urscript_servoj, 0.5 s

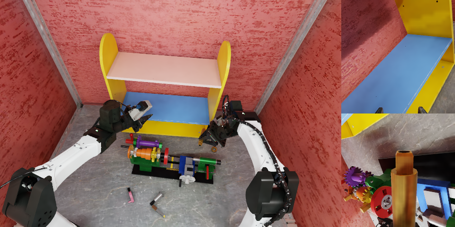R joints 3 105 98 -68 -39 31, 384 -176 216, 16 63 -76, -33 -69 -65, 18. L joints -20 93 71 6 24 28, 452 68 297, 69 -68 -25, -72 -59 -36, 32. Camera -60 -33 882, 66 0 -75, 4 -100 3
servoj([0.0582, 1.8376, 1.7101, -1.1916, -0.6818, 0.5424]) # right
rq_move(207) # right
servoj([-0.3475, 1.6300, 1.2476, 0.1122, 0.4153, 0.4971]) # left
rq_move(167) # left

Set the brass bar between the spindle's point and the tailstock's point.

servoj([0.1559, 1.7722, 1.8064, -1.1624, -0.8752, 0.7127]) # right
rq_move(255) # right
servoj([-0.3549, 1.6985, 1.2909, 0.3085, 0.5686, 0.6286]) # left
rq_move(168) # left
